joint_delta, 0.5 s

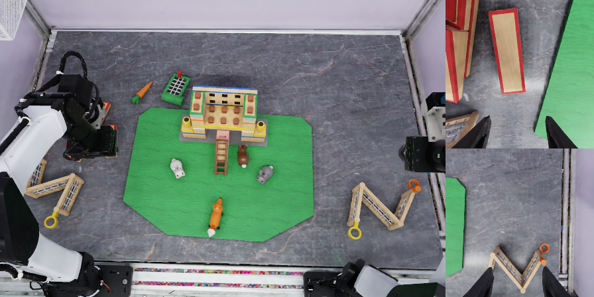R joints -28 75 73 -67 -11 -27, 267 -410 198, 41 0 -91, 0 -100 0, 52. L joints 0 97 69 -60 3 -4, 303 296 72, 3 -5 -100, 8 -100 5, 60. Camera -1 -28 863, 38 3 -93, 3 -100 -2

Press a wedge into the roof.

R500500500500500500501 L502617608495476441499
